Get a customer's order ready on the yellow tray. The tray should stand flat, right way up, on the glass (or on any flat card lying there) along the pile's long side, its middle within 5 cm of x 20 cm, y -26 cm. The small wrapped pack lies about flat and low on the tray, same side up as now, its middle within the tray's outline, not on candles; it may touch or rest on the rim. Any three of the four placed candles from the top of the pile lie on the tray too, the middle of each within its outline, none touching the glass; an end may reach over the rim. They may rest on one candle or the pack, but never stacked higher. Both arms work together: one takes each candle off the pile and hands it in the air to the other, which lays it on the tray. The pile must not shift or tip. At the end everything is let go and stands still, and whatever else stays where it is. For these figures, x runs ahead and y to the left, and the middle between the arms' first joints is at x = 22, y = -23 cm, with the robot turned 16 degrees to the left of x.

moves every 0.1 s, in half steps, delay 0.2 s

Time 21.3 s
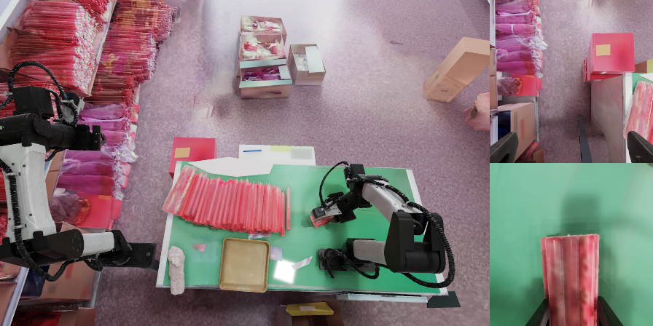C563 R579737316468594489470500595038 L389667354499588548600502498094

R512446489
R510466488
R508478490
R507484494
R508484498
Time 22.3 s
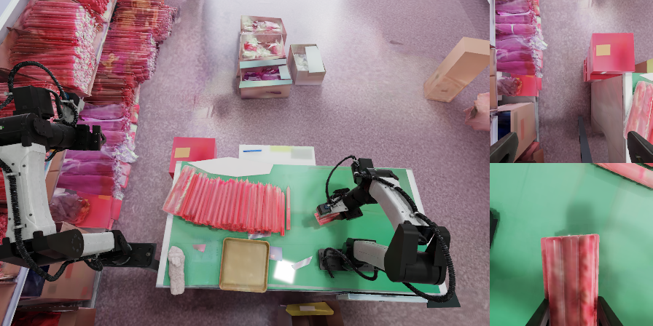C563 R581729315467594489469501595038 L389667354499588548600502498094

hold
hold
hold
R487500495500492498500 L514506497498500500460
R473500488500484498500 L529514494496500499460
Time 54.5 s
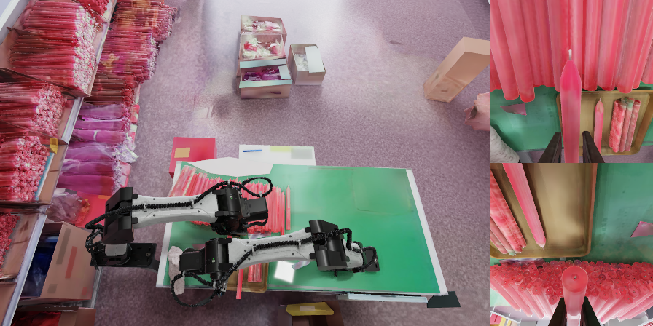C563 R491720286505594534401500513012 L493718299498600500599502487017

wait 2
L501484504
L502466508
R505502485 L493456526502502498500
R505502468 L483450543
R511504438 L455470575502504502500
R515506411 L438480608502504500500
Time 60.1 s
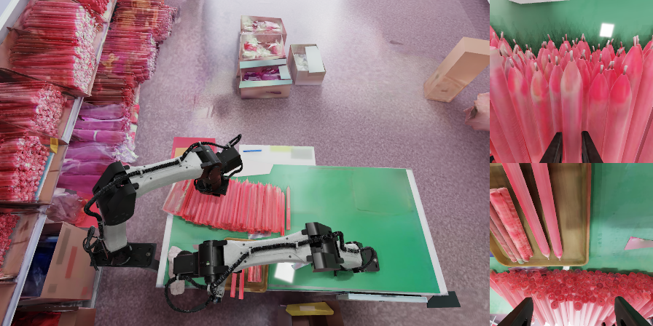C563 R490717280507596526401504514070 L477726334499600500598501481017

R503466503501498506500
R502480502
hold
R500508502
R498508502
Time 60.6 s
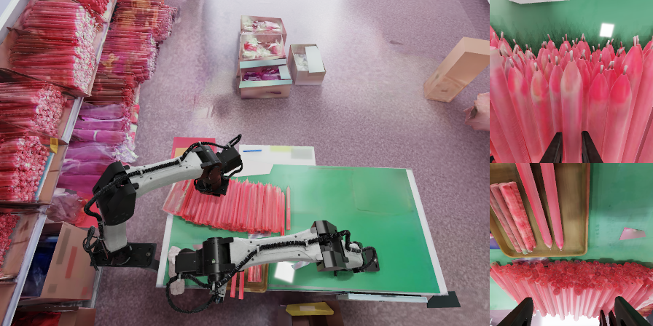C563 R491711280504597525401501513070 L477726334499600500598501481017

R498508502
R498508502
R498508502
R498508502
R498508502
R498508500
R498506500
R498506500 L500500500500500500495
R498508500 L500500500500500500495
R498506500 L500500500500500500495
R500506500 L500500500500500500495
R500506500 L500500500500500500495
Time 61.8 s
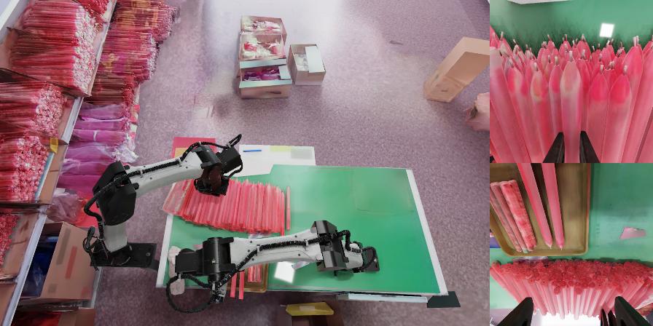C563 R491711281504597526401501513070 L477726334499600500598501481013

R500506500 L500500500500500500495
R500506500 L500492502502500498508
R500506500 L502484502
R500506500 L502472502505500493500
R500506500 L505458503508500488500
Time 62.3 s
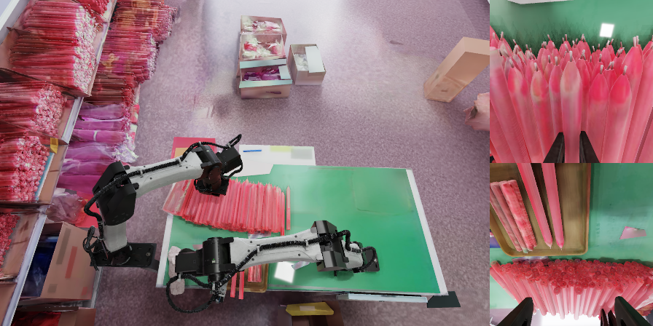C563 R491711281504597526401501513070 L477726334499600500598501481013

R498506500 L505442503511500485500
R498504500 L505426505512500481500
L507420505514500479500
L505422505514498479500
L505436503511500483500
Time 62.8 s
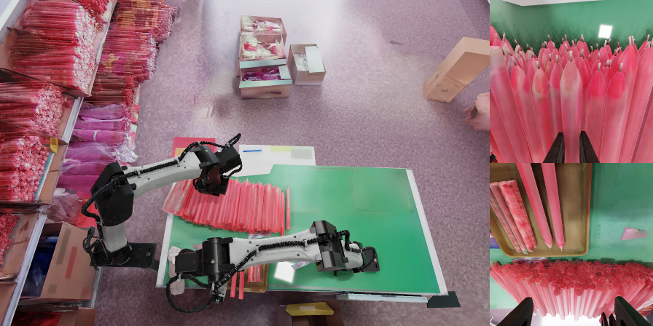C563 R491712281505597526401501513070 L477723334502600502598498481013

L502450502508500488500
L502458502506500489500
L502458502506500490500
L502460502508500490500
L502458502508500490500
L502462502506500490500
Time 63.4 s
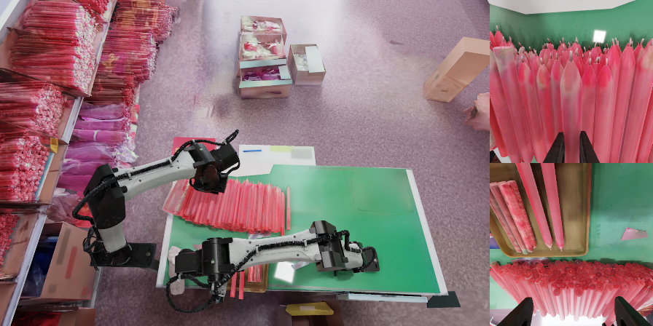C563 R491712281504597526401501513070 L478720334505600504598496481013

L502472502505498493500
L500488500
hold
hold
hold
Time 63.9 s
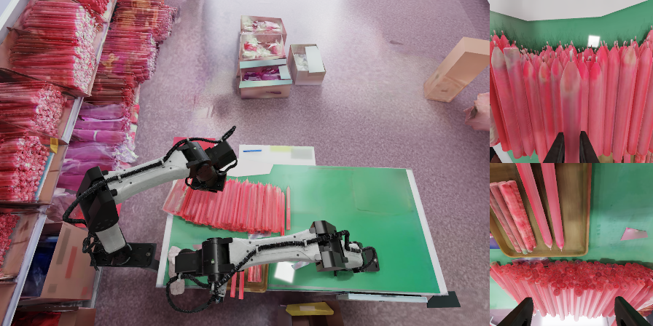C563 R491712281504597526401501513070 L478715334510599507598492480013

L510500490498498502500
L520502479497498503500
L539506461493496508500
L555512443492494510500
L571524421488492519500
L571540405483488526500
L550540391485486526500
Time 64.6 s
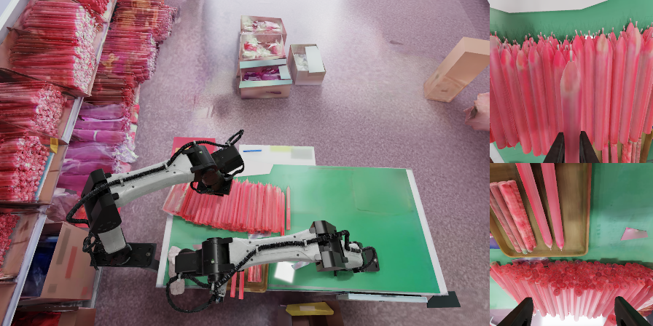C563 R491712281504597526401501513070 L487712327511599505598491481013

L523538380489486523500
L492530389492488518500
L483528405495488515500
R500500502 L475528434495490513500
R501502504502500500500 L477518452498490509500
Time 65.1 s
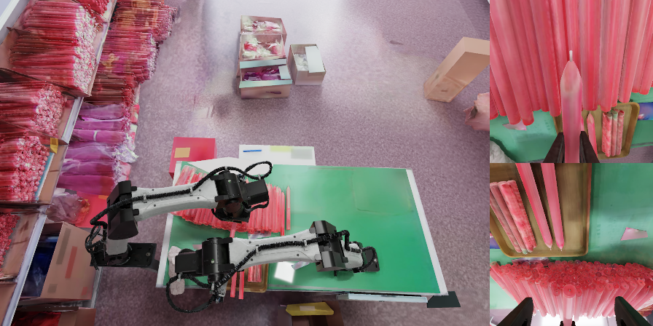C563 R491712281504597526401501513070 L495717303502600500599499483013

R502512510506500499500 L484506473499492504500
R502524518508500498500 L491502486498494502500
R505538523512500497494 L494502491
R504542528514500499494 L492504493
R499532523513498501488 L492504493
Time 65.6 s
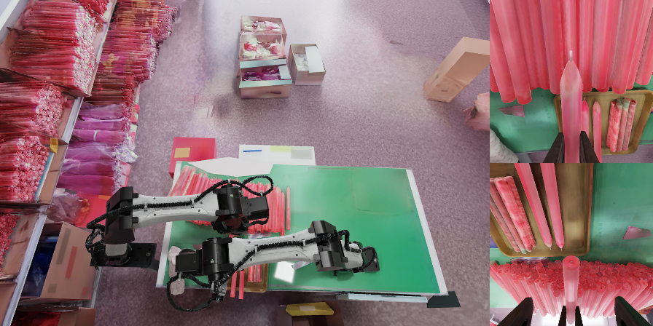C563 R492716283507595529401503514066 L494718300500600500599500486013

R494520518509498504488 L492504493
R492506512505498505488 L493504495
R495502507503500503488 L493504495
R499498504503500503489 L495504495
R500498502502500502494 L495502497
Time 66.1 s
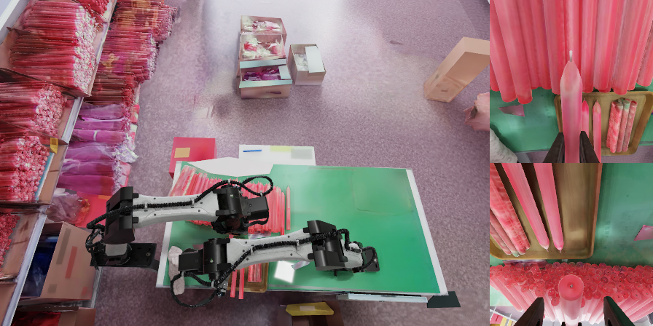C563 R491720286506594533401502513044 L493718300499600500599501487013

hold
R504498501
hold
R502496500
R500494500
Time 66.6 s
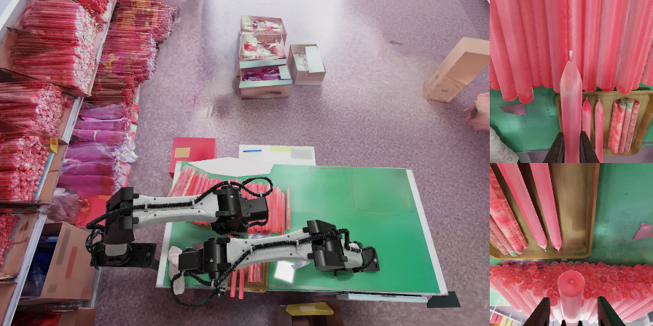C563 R492720286507594534401502513041 L493718299499600500599501487013

R498492498
R500494498
R500494498
R500494498
R500490498500500502494
R500488498500500502494
R500488498500500502488
R500488498500500502488
R500488498498500502488
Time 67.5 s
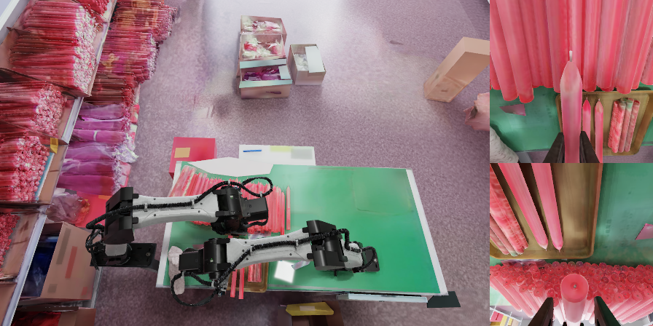C563 R492720286507594534401502513028 L493718299499600500599501487013

R500488498498500502488
R500490498498500502488
R500490498498500502491
R500490498498500502493
R500490498498500502495
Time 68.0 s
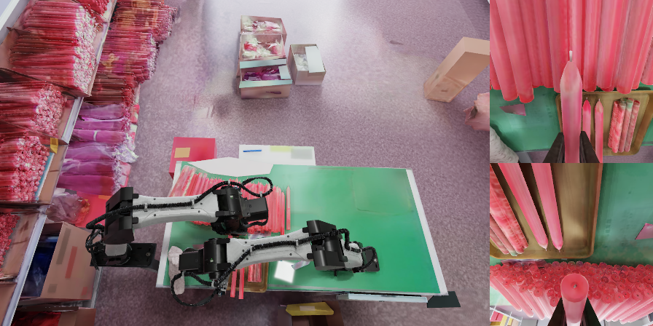C563 R492720286507594534401502513013 L493718299499600500599501487013

R500490498500500502495
R500492498500500500504 L500502500500500500514
R500494498
R500496500 L500502500500500500496
L502502500500500500495
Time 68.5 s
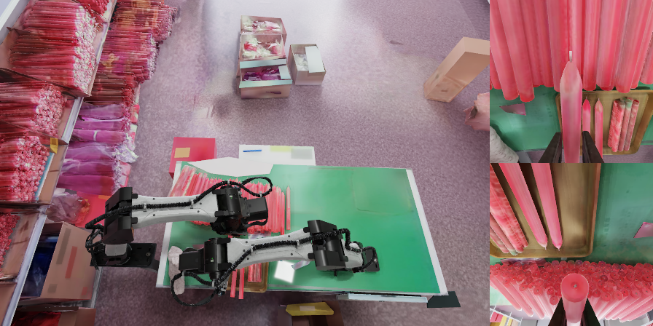C563 R491719286505594534401500513012 L493718299499600500599501487023

R504506499 L502502500500500500495
R502506500
R500506500
R500506500
R500508500
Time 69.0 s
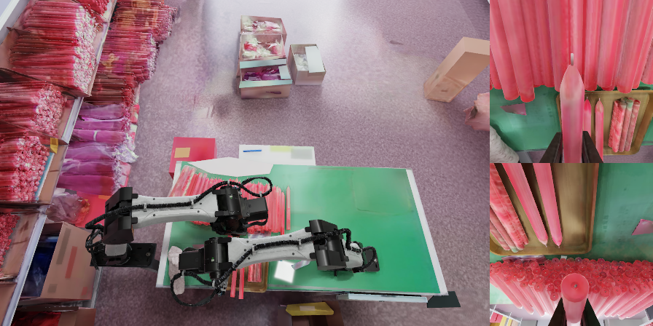C563 R491718286505594534401501513013 L493718299499600500599501487017

R500508500
R500508500 L503486503504500499500
R500508500 L501470506506500499500
R499508484 L499452515510500498500
R497510468 L497434523514500497500
R495510438 L477438552520500496520
R495518409 L452448578526500496520
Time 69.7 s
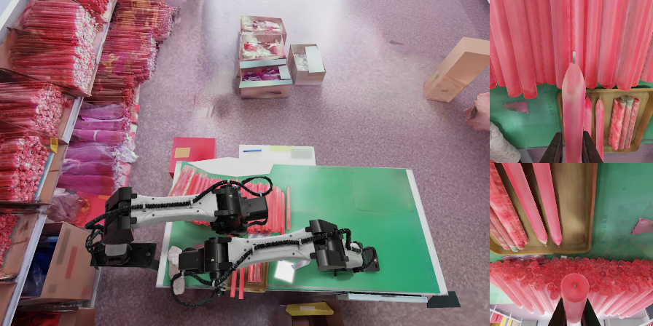C563 R491717284504594534401499514013 L493714300499600501599501487021

R494534389 L428458604530502498533
R499548382499502494500 L415468625533502499523
R504580415492502493500 L428478620533504499527
R508604451487502495500 L446482608532506495516
R504612481485502495500 L471484584527508494514
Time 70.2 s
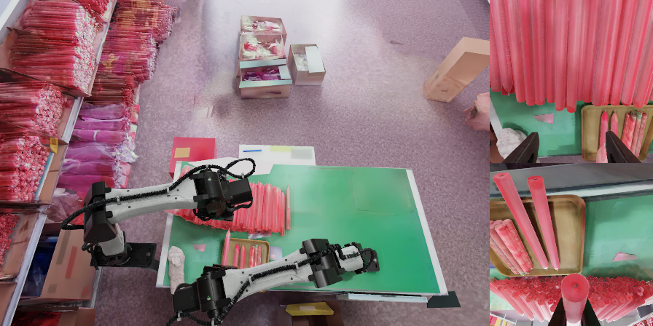C563 R489720264502594535400499509013 L479708315499599512599502490065

R495608495484502500500 L484486567523508495507
R485582495485500505500 L500486549519508494500
R485570495489500505500 L506490536515506495500
R487558495490498502500 L508490529513504495500
R491556496492498502500 L506490525513502495500
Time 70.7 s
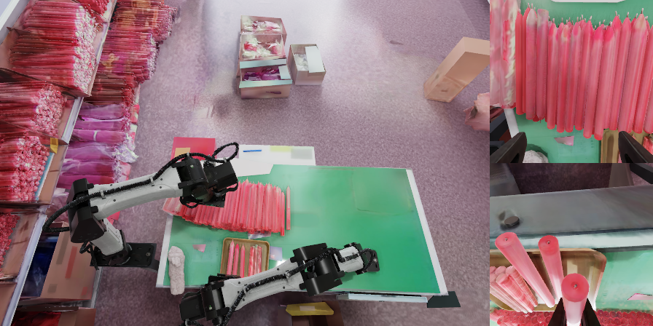C563 R491734263504595531401501510013 L474707323500598519599503488079

R498552498493498497500 L506490525513502495500
R502546500495498495500 L506490525511502495500
R500538500495498495500 L507492521509502496500
R502536500495498495500 L505494515507500496500
R502536500495498495500 L504496507
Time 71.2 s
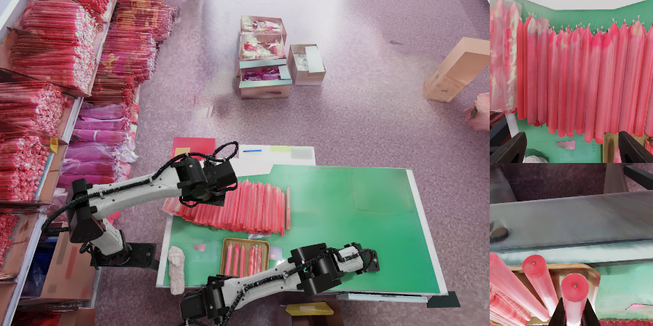C563 R489737262501596529401498510013 L474706326501597523599503487079

R502534500495498495500 L503496503
R504530501497498495500
R504520501
R502508500
hold
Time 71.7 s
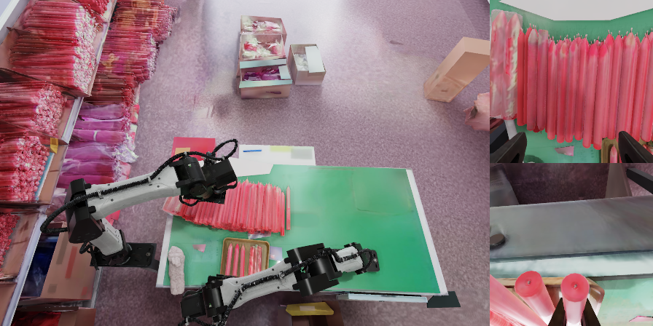C563 R490741263503596528400501510013 L474706326502597525599502487079

hold
R500502498498500500514
R500502498498500500511
R500500500500500500506
hold
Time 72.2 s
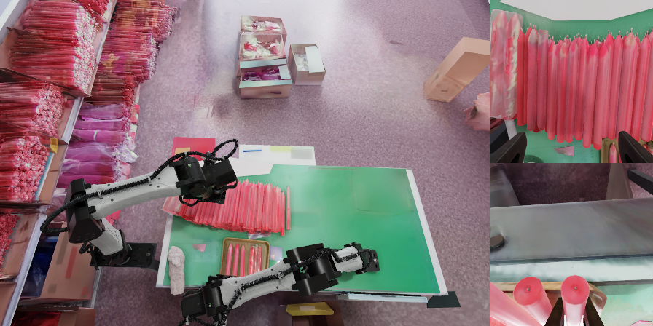C563 R490741262504596527400501509024 L474706326502597525599502487079

R498496500
R498496500
R500482500
R498466500
R498446500
R500428500
R511420506498500500505
R524414509496502499505
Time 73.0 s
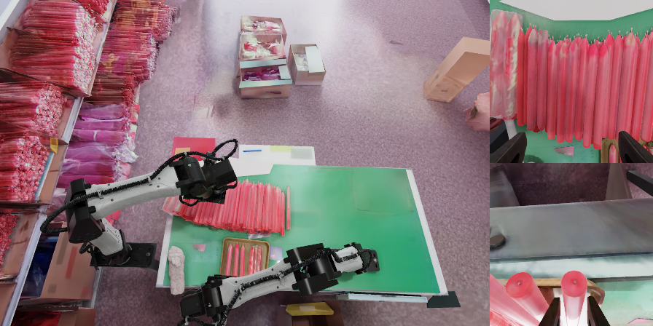C563 R488738262503596527400500509024 L474706326502597525599502487079

R551404520488502501518
R569388526480504504516
R593380533473504506528
R601382533467502507520
R596400528468500505522
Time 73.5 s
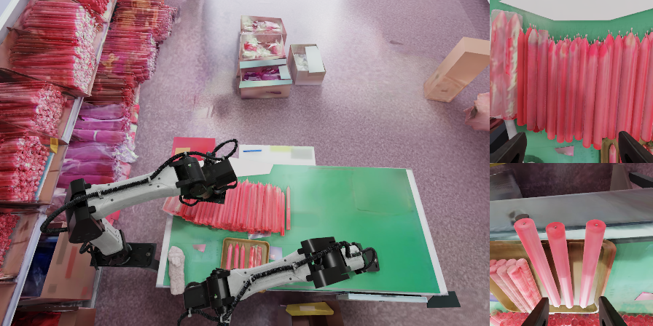C563 R499724267503598518401501512057 L474706326502597525599502487079

R588416520472500502513
R567440508478498501512
R557456500481496498506
R540468495487496499500
R529474494492496500500
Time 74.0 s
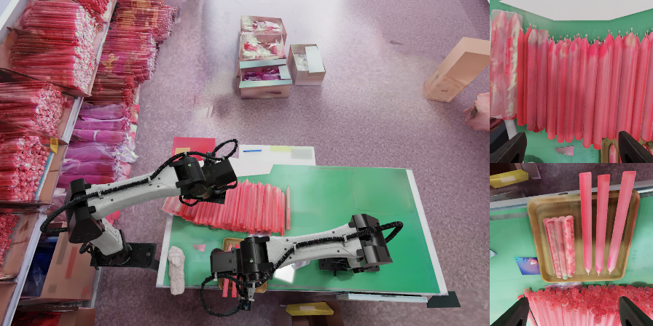C563 R510713272501600504401500514080 L474706326502597525599502487079

R523476495
R521478495
R520476496
R518476498
R516478499
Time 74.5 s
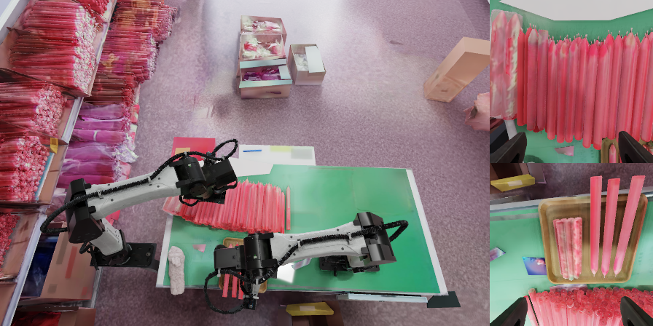C563 R512712272501600502401501513080 L474706326502597525599502487079

R512488499
R506498499
R502504500
hold
hold
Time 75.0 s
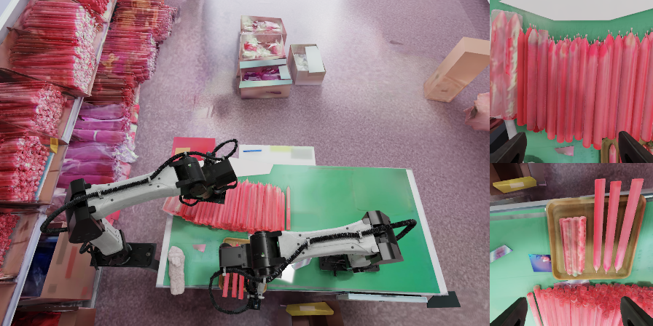C563 R514709272500600501401500512080 L474706326502597525599502487079

hold
hold
hold
hold
hold
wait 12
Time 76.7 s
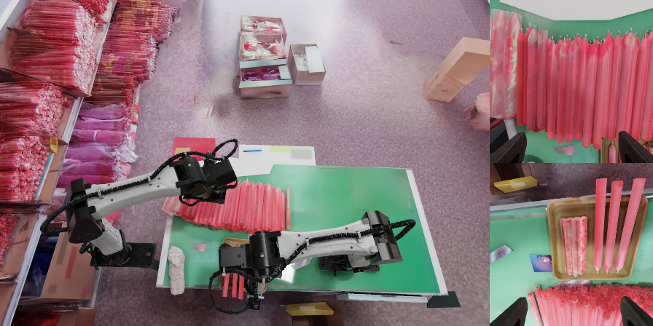C563 R514710272501600501401501512080 L474706326502597525599501487079

done
